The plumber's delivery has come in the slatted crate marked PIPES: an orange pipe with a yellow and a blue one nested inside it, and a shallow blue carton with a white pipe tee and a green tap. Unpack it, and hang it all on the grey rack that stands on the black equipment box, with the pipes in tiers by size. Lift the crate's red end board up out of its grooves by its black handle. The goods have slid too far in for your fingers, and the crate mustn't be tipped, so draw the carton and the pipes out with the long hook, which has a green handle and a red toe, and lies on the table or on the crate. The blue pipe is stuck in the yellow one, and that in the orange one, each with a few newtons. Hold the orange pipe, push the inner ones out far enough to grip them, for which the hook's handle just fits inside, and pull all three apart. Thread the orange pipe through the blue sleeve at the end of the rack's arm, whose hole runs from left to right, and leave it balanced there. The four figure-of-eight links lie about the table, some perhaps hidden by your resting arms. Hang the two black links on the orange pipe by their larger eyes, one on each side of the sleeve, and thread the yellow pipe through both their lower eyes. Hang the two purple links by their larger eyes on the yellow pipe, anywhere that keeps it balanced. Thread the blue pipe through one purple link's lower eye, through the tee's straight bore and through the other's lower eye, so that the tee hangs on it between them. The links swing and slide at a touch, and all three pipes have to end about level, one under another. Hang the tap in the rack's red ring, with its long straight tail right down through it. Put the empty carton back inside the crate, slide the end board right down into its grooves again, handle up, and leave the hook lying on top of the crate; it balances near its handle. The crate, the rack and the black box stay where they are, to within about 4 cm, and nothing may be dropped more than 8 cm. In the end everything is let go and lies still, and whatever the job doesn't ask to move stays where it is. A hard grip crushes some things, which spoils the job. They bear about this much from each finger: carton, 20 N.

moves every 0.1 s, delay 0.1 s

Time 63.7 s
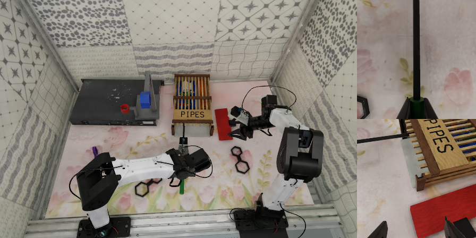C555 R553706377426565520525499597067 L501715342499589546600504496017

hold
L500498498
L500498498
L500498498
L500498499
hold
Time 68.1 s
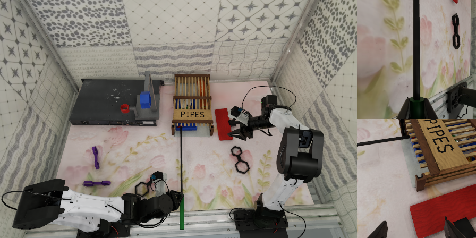C555 R553706377426565520525499597067 L498717307561566544572431504017

L494501467498500497490
L496500472498500497490
L497500477498500498490
L499499487
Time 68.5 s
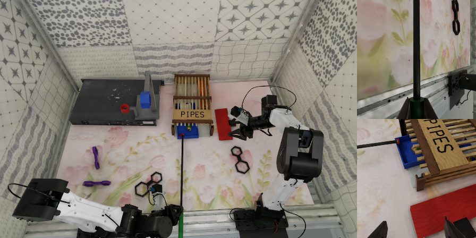C555 R553706377426565520525499597067 L497717297562565543572430502017

L501499494498499498490
L502499498498499498490
L502499499
L502499499
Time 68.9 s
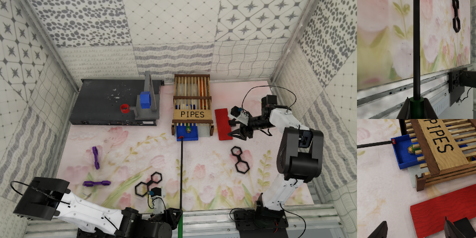C555 R553706377426565520525499597067 L497717295562565543572430503017

L502499499
L502499499
L502499499
L502499499
L501499499
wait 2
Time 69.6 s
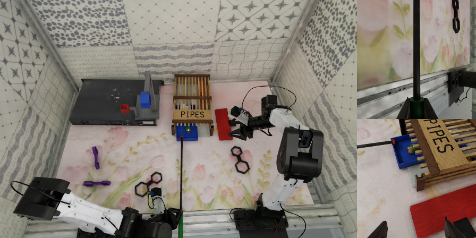C555 R553706377426565520525499597067 L498717295562565543571430503017

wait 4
L493503503502502509490
L485506508504503518490
L485503508506503529490
L485499508508503536490
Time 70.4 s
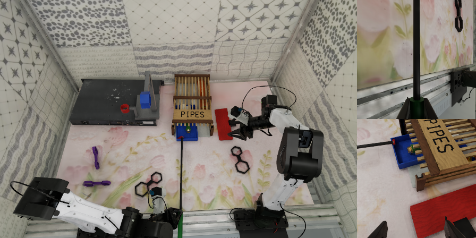C555 R553706377426565520525499597067 L497716296557570542576436503017

L493499506509503541490
L495503504509504544490
L500508504509505545490
L503508504508505545490
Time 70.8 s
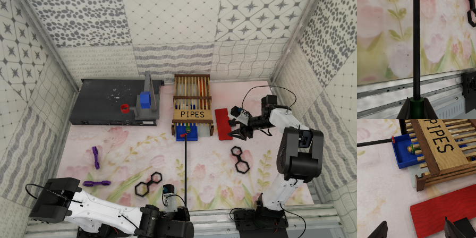C555 R553706377426565520525499597067 L504713295534583545593462499017

L513509505508506542490
L520509506507506540490
L522512510507507531490
L522514514506508524490
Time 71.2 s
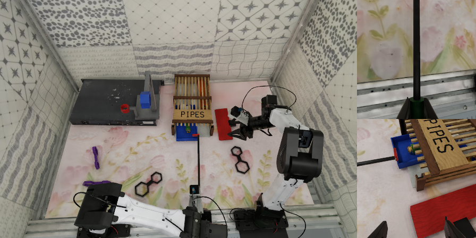C555 R553706377426565520525499597067 L521715294513588546599488495017

L508512524505507518490
L502509531505505514490
L495506537505504512490
L496505538505504510490
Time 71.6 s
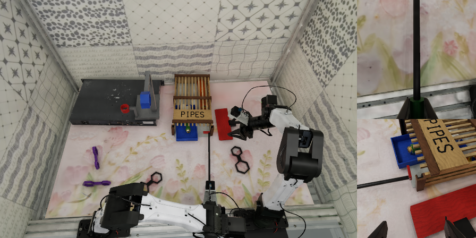C555 R553706377426565520525499597067 L526717302507588547600496493017

L496503539506504509490
L497501539506504508490
L498501540507504508490
L499500542507504508490
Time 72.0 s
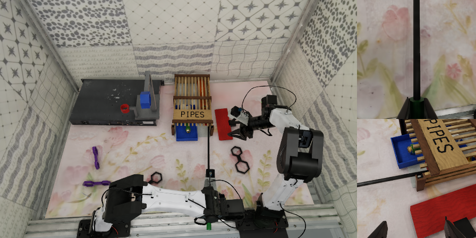C555 R553706377426565520525499597067 L526717313506587548600497492017

L500500542507503507490
L499502542506503507490
L498503540506503508490
L497503539505503508490
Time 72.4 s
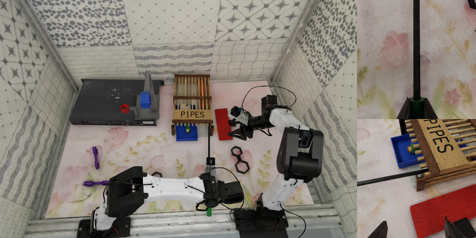C555 R553706377426565520525499597067 L527716323506587550600497492017

L498503535505503507490
L498502533504502507490
L498502527504502506490
L498502524504502506490
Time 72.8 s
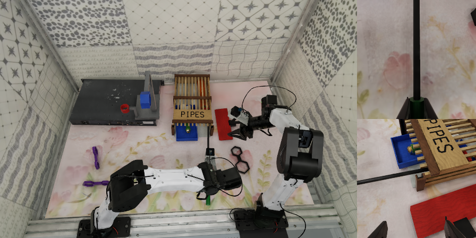C555 R553706377426565520525499597067 L528717333505586550600499492017

L497502521504502506490
L497501520504502506490
L498501520503501505490
L497501521503501505490
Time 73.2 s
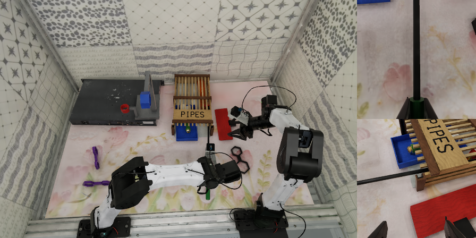C555 R553706377426565520525499597067 L528717337505586550600500491017

L497502520503500505490
L497502518504500505490
L497502513504501505490
L496502510504501505490
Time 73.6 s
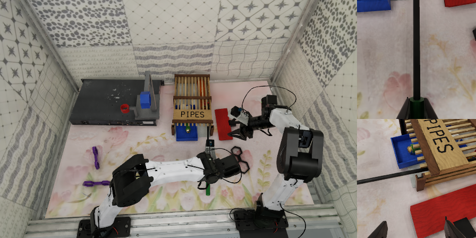C555 R553706377426565520525499597067 L528716341505586550600499492017

L496502508504501505490
L496502508503501505490
L496502508503501505490
L496502508503501505490
L495502507503500505490
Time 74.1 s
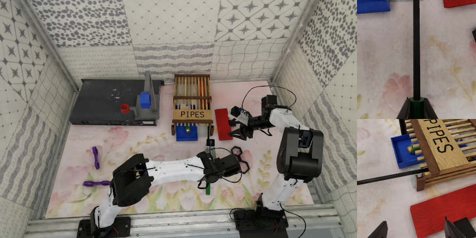C555 R553706377426565520525499597067 L528717341504586550600500492017

L495501505503500504490
L496500503502500503490
L496499502
L497498502
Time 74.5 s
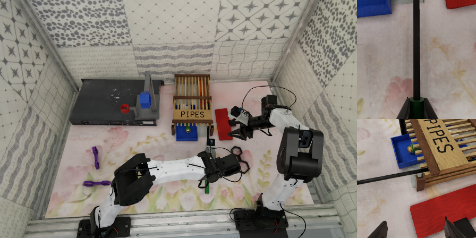C555 R553706377426565520525499597067 L527717342502586551600503491017

L498498502
L499498502
L500498502
L500498501
L500498502
L500499502
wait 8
L501499508501500500490
L502499515501502500490
L503499525
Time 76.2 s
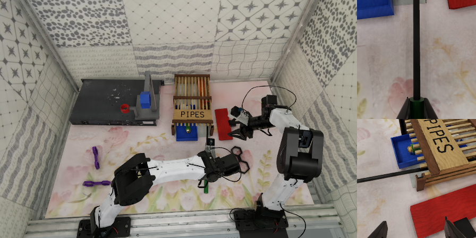C555 R553706377426565520525499597067 L526717344501585552600504492017

L505499531500503501490
L508500533499504500490
L509501531498505500490
L507502528497505501490
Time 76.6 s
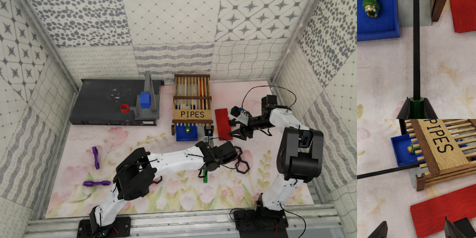C555 R553706377426565520525499597067 L526716355499584554600505494017

L508502528497505500490
L508503527496505500490
L507503526495505500490
L507504526495505500490
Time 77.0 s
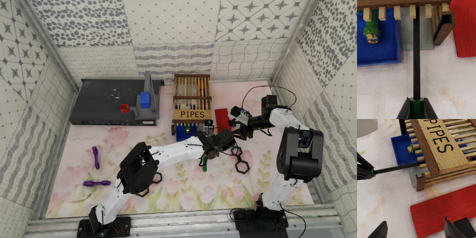C555 R553706377426565520525499597067 L526716368498583555600506494017

L506504524495505500490
L505505514494505500490
L505505510494505500490
L506506508494504499490
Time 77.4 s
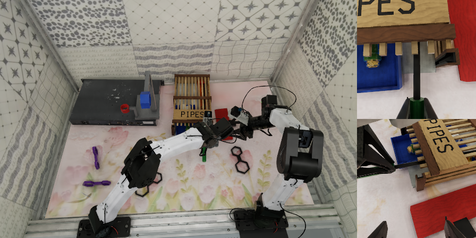C555 R553706377426565520525499597067 L526715377498583555600507494017

L507506505494504499490
L508507504494505499490
L509507501494506499490
L510507500494506499490
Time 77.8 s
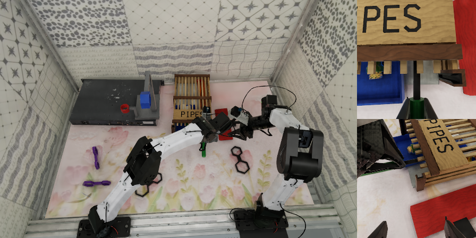C555 R553706377426565520525499597067 L526715382497583555600506496017

L510507499494506498490
L510507499495506498490
L510507499495506498490
L511506499495506498490
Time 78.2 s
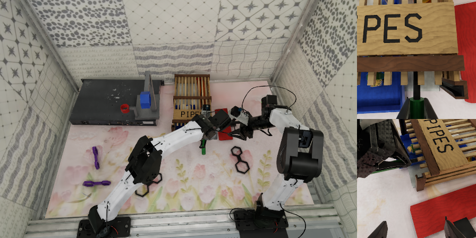C555 R553706377426565520525499597067 L526715384496583555600507497017

L511506498495506498490
L510506495495506498490
L510506493494506498490
L511506492494506498490
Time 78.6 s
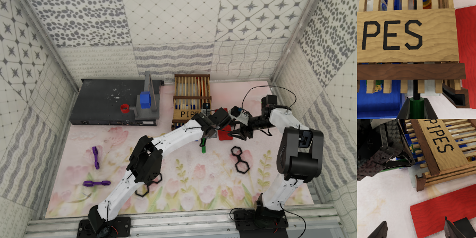C555 R553706377426565520525499597067 L526715386496583555600507497017

L511506492495506497490
L510506491495506497490
L510506491495506497490
L509506491495505497490
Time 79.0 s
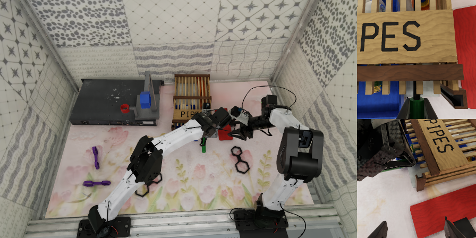C555 R553706377426565520525499597067 L527715387498583555600506495017

L506506491495504498490
L503506492496503499490
L501504493496502500490
L499503493496502500490
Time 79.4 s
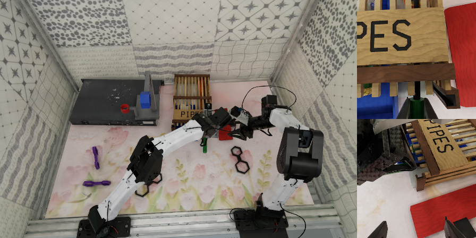C555 R553706377426565520525499597067 L528716387501584555600504493017

L498502494496501501490
L498502494496501501490
L498502493496501501490
L498502494496501501490
L498501495497501501490
L499501495
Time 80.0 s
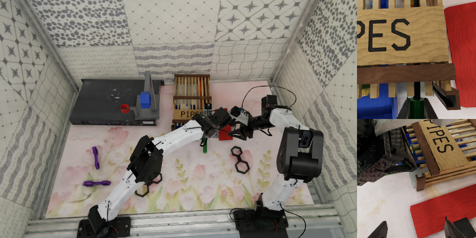C555 R553706377426565520525499597067 L528716386501584554600504493017

L499501496
L499500497
hold
hold
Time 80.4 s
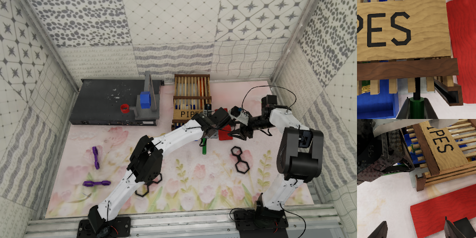C555 R553706377426565520525499597067 L528717385501586551600504492017

L501498502
L501497502
L501497503
L501497503
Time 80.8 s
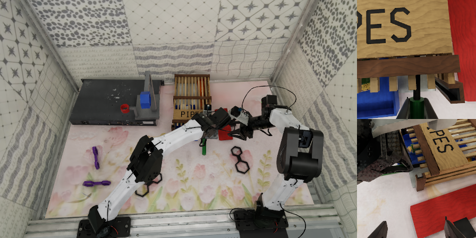C555 R553706377426565520525499597067 L528717385500586551600505492017

L500498502
L504497502499500500490
L508497501496500500490
L511499503497500499490
L509508505499499499490
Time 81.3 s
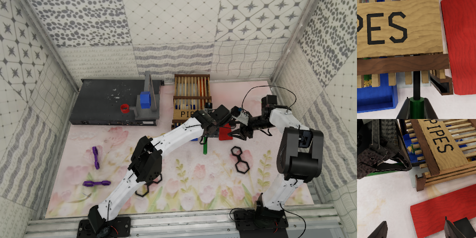C555 R553706377426565520525499597067 L529714384501588547599504491017

L512507506501497492490
L516505507502495486490
L517503506501494478490
L516496504501493473490
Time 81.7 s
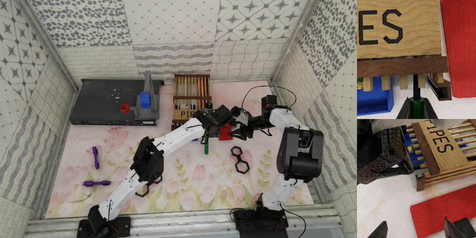C555 R553706377426565520525499597067 L530716384504588547600500492017

L516489502500492469490
L517485504500491466490
L514485508501490466490
L512485510502489466490
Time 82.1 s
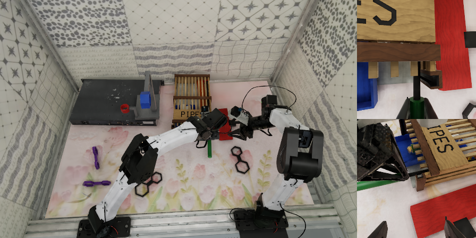C555 R553706377426565520525499597067 L533717381522586546597477496017

L508486510502488467490
L504487509502488468490
L500489509501488471490
L498489509501487474490
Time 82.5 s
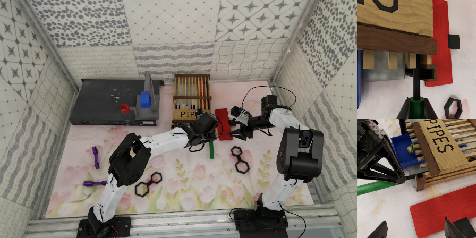C555 R553706377426565520525499597067 L534716379542578547589454498017

L496490510500486478490
L495490511500486482490
L494490512501487485490
L495488513502489486490
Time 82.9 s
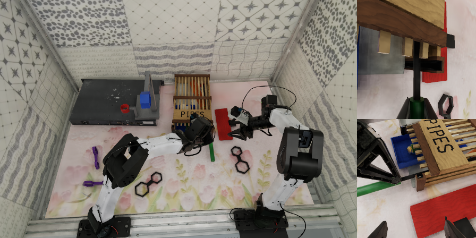C555 R553706377426565520525499597067 L533718377551572548580440504017

L493491512502490487490
L492492512502490489490
L493493512502491491490
L494493513502491493490
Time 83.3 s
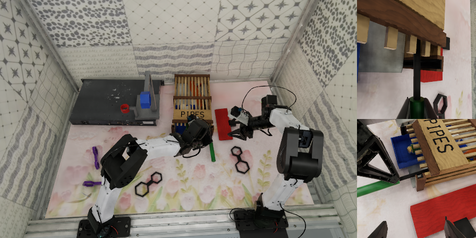C555 R553706377426565520525499597067 L532718376554568549576435506017

L494493513502492494490
L493493513502492495490
L493493513502492495490
L493493513502492496490
